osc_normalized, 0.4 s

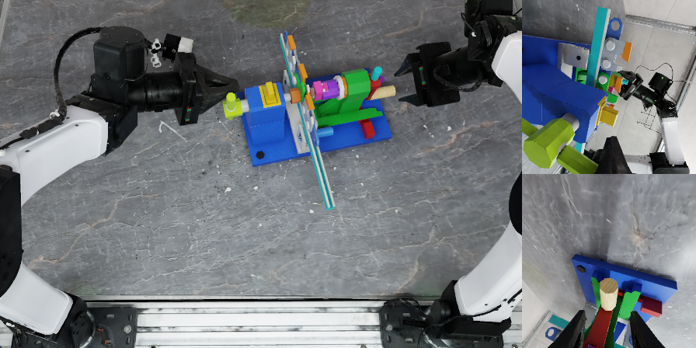R 418 -266 88, 24 40 -88, -92 -20 -34, 42. L 375 46 161, 26 -91 -32, 28 -24 93, 0. Camera 3 6 815, 32 -1 -95, -1 -100 1

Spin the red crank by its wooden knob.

[0.000, 0.000, 0.000, 0.000, 0.000, 0.000, 0.11, -0.076, -0.020, -0.009, -0.002, 0.000, -0.001, 1.00]
